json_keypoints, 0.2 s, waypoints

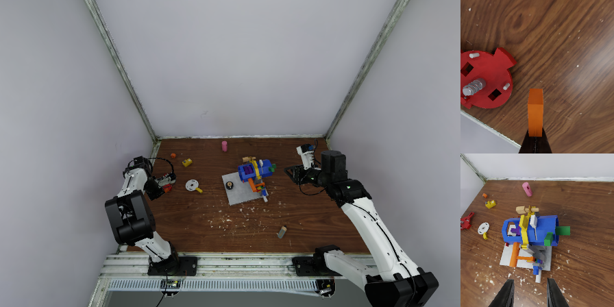R 301 -184 283, 67 48 -57, 35 -88 -33, 33. L 300 417 83, 13 -3 -99, -80 -60 -8, 4. Camera -130 49 910, 64 2 -77, 0 -100 -2
{"right": {"points": [221.1, -241.9, 351.3, 292.0, -160.9, 292.0, 310.8, -207.6, 274.6]}, "left": {"points": [284.4, 421.3, 201.7, 290.4, 410.4, 81.8, 309.4, 424.6, 83.8]}}

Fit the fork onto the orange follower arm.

{"right": {"points": [232.1, -215.9, 362.9, 305.1, -129.7, 314.1, 324.7, -175.3, 292.9]}, "left": {"points": [294.4, 399.2, 228.3, 314.0, 384.3, 110.4, 329.9, 396.1, 113.3]}}
